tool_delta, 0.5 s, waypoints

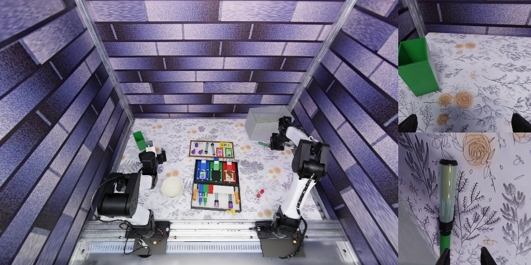R 462 829 586, 3 96 26, -18 26 -95, 30. L -263 785 522, -18 34 92, 98 4 17, 94. Camera 886, 0 76 65, 100 0 0

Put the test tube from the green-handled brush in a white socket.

R526480500507504513499 L500500500
